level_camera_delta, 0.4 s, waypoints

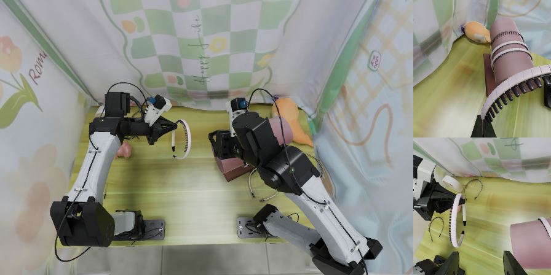R 22 602 312, -51 61 61, 86 41 30, 47. L -123 698 398, 84 48 27, 41 -20 -89, 3. Camera 954, -2 89 45, 100 2 0

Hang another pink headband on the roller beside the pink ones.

R500500500500500500501 L502487494506504496497
